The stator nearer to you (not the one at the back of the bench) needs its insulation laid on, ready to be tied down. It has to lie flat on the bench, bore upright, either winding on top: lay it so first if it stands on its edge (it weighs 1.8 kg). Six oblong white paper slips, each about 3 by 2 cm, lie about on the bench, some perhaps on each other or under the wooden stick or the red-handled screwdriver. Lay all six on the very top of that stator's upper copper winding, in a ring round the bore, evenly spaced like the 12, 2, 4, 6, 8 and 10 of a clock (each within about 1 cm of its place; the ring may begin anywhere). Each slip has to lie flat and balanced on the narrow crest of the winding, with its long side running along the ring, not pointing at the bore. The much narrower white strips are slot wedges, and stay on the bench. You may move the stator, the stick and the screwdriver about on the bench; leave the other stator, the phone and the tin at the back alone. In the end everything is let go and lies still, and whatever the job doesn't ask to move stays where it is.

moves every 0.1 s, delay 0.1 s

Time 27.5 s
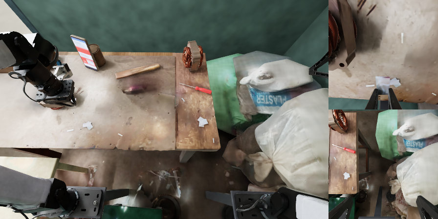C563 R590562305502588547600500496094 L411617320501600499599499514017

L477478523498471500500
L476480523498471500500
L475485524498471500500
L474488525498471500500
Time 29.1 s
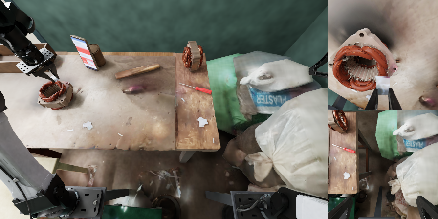C563 R590562305502588547600500496094 L394611342502600498559501580017

L495511503501488501500
L495509503501491501500
L495504504502494501500
L495501505502496501500
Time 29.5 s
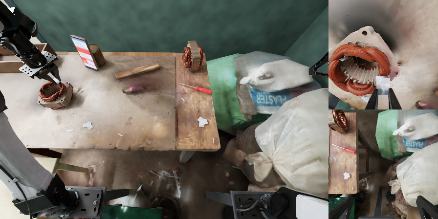C563 R590562305502588547600500496094 L394614342502600497552501585017

L495501503501497501500
L495500503501497501500
L495500503501497501500
L495500503
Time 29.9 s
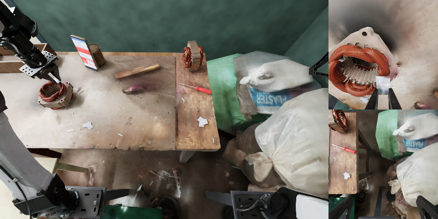C563 R590562305502588547600500496094 L394614342502600498551501586017

L495500503
L495500503
L495500503
L495500503
L496500503
L496500503
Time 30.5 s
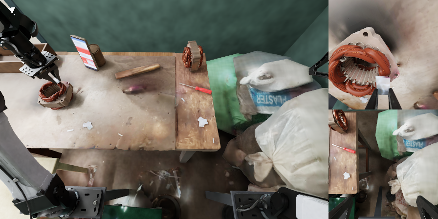C563 R590562305502588547600500496094 L393614342502600498550501587017

L497499503
L498499503
L498499503
L498499503
L498499502
L498499502
L498499502
L498499502
L498499502
L498499502
L498499502
L498499502
L498499502501494501500
L498499501501488501500
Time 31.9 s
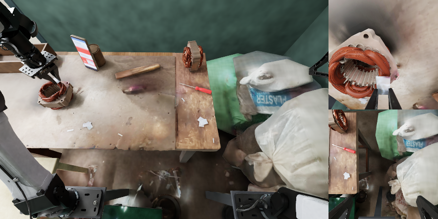C563 R590562305502588547600500496094 L393614343501600498549501587017

L499499501500489501500
L499499500500493500500
L499499500500497500514
L500500499500498500513
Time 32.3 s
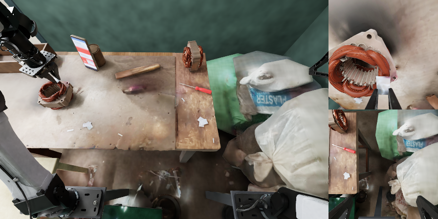C563 R590562305502588547600500496094 L393614343501600499541500591019

L500500499500499500507
hold
hold
hold
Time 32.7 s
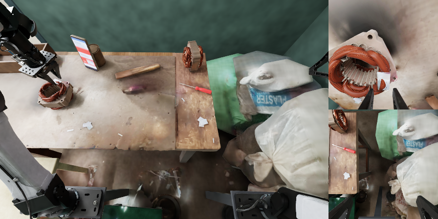C563 R590562305502588547600500496094 L392614343501600499540500592029

L501491498
L501483497
L511482486499496500500
L520485473499492500500
L524489468498491500500
L525490469501489501505
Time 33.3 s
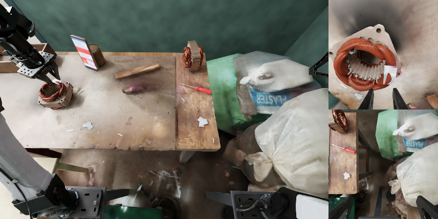C563 R590562305502588547600500496094 L394613339502600496535503593029

L526493474505488502505
L528502469504486502500
L521501479504488502500
L520504483505487502500
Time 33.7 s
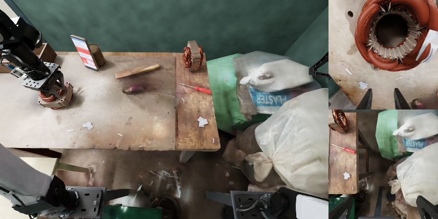C563 R590562305502588547600500496094 L403613327502600495525505597033

L520509482506487502500
L524514473504485501500
L519508481505488501500
L519508484506487502505
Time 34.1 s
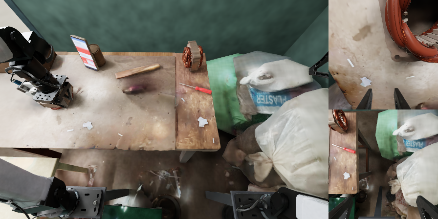C563 R590562305502588547600500496094 L409619319501600495513505599033

L520511482506486502505
L523515475504486501500
L520510481504488501500
L515510488505488501500
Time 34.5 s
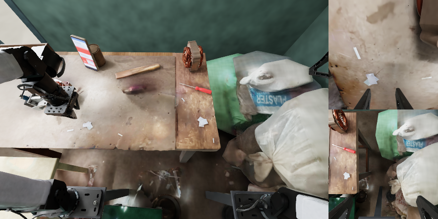C563 R590562305502588547600500496094 L416624311501600497501503600037

L512511491505488501500
L510513490503489501500
L509511491503490501500
L507507494503492501500
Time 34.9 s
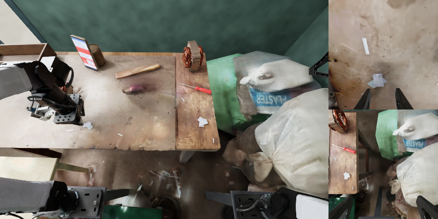C563 R590562305502588547600500496094 L419629307500600498490502599037

L506504495503494501500
L504503497503496501500
L502504497503497501500
L501505497502497501500
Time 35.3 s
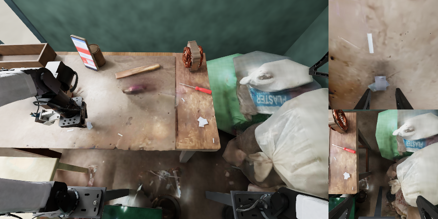C563 R590562305502588547600500496094 L421632306500600499483501599037

L501506497502497501500
L501505497
L501504496
L502501496
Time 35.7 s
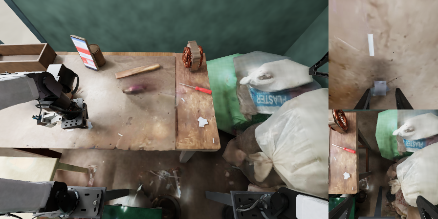C563 R590562305502588547600500496094 L421634306500600501480499598037

L502500497
L502500496
L501500495
L501500495
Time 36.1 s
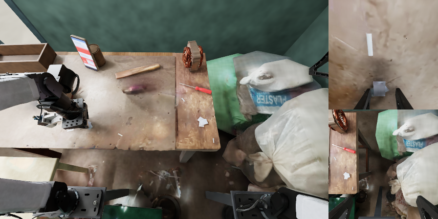C563 R590562305502588547600500496094 L421634307500600502479498598037

L501500495
L501500494
L501500494
L501500494
L501500494
L501500494
L501499496
L501498498
L500497499
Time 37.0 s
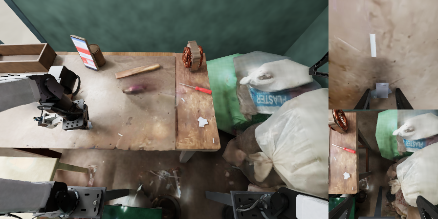C563 R590562305502588547600500496094 L421634306500600501480499598037

L500498498
L500498499
L500498498
L500498499
L500498499
L500498499
L500498499
L500498498
L500498498
L500499498
L500500498
L500500498
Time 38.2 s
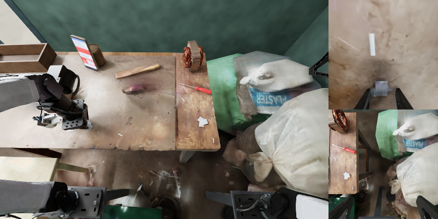C563 R590562305502588547600500496094 L421634306499600502480498598037

L500500498
L502500498499500500495
L504500499499500500495
L504502499499499500495
L503504499
L501507498
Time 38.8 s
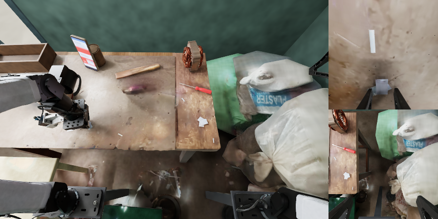C563 R590562305502588547600500496094 L422634306499600502480498598032

L500509498499498500500
L500508499
L500505501
L500504501499499500495
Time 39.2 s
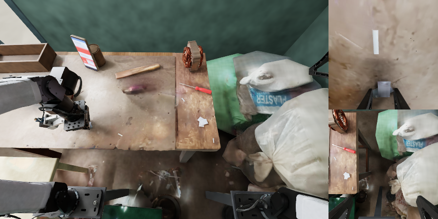C563 R590562305502588547600500496094 L422635305499600502479498598032

L500505501499499500495
L500504501499499500495
L500504501499500500495
L500504501499500500495
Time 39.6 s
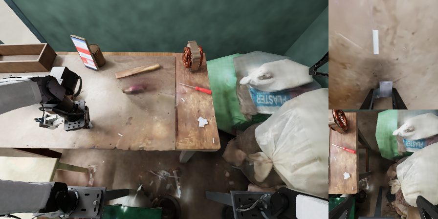C563 R590562305502588547600500496094 L422635305499600502478498598026

L500505501499500500495
L500504501499500500495
L500504501499500500495
L500505501499500500495
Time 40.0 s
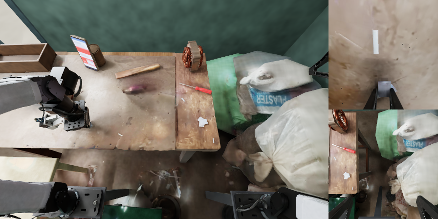C563 R590562305502588547600500496094 L422635305499600502478498598019

L500504501499500500495
L500504501499500500495
L500504501499500500495
L500504501499500500495
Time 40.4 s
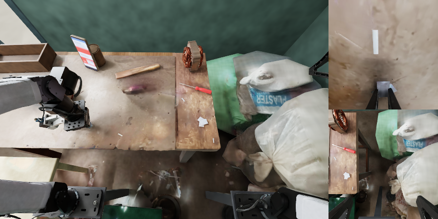C563 R590562305502588547600500496094 L422635305499600502478498598015

L500504501499500500508
L500496501
L499488501
L489473506499504500500
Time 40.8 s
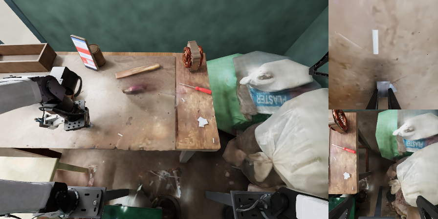C563 R590562305502588547600500496094 L422635305499600502478498598015

L479461511499509500500
L465453517499515500500
L455452516497520500500
L451456514494524500500
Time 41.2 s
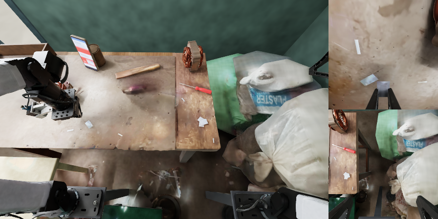C563 R590562305502588547600500496094 L413621314499600506485494599015

L451459512493527499500
L457470509492527499500
L462479507493525498500
L469488505493522498500
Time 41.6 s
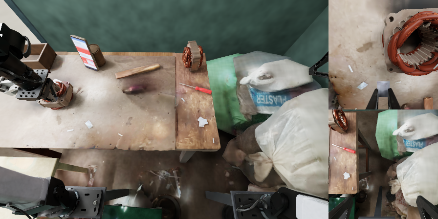C563 R590562305502588547600500496094 L397611322498600505503495600015

L478492502495517498500
L481496502496516498500
L484499502497514498500
L484501505498513498500
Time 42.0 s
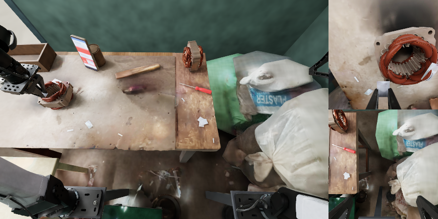C563 R590562305502588547600500496094 L389610325499600501518499598015

L486502504499511498500
L488501504499509499500
L492498503500507499500
L495500502500506499500
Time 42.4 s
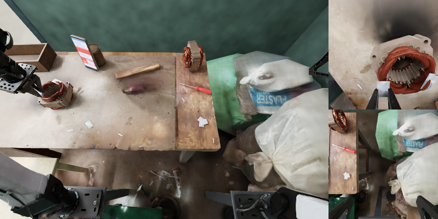C563 R590562305502588547600500496094 L385612327500600499527501596015

L497502500500505499500
L497505499500504499500
L497507499500504499500
L497509499500503499500
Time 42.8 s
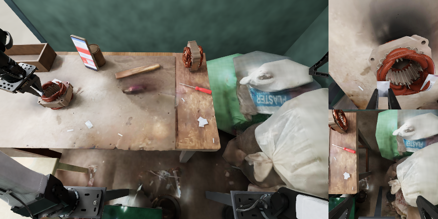C563 R590562305502588547600500496094 L384612327500600499531501595015

L498507500
L498505500
L498503501
L498502500
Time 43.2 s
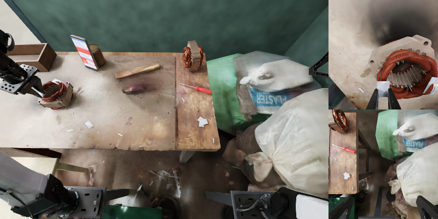C563 R590562305502588547600500496094 L384614327500600499532501595015

L498502500
L499502500
L499502500
L498502500
L498502500
L499502500
L498502500
L498502500
L499502500
L498502500
L498502500
L499502500
L499502500
L499502500
L499502500
L498502499
L499502499
L499502499
hold
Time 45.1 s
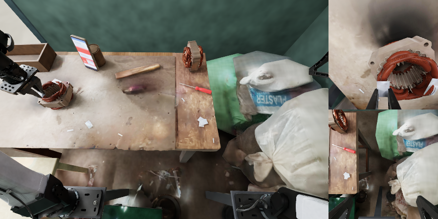C563 R590562305502588547600500496094 L383614327500600499533501595015

hold
hold
L500501500500501499514
L500501500500501499513
L501500500500500499508
